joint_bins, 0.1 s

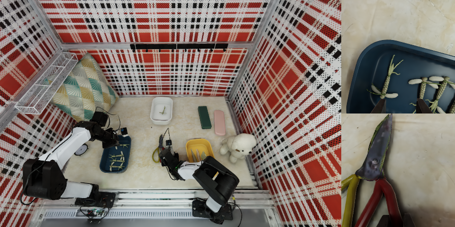R joints 52 97 33 17 22 29, 276 -50 14, 67 27 -69, 28 -96 -10, 13. L joints -3 82 60 -55 17 64, 284 244 115, 19 -29 -94, -93 -37 -7, 29. Camera -72 -103 892, 61 5 -79, 8 -100 0

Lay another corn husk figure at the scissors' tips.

128 128 128 128 128 128 0 131 134 118 142 126 134 84
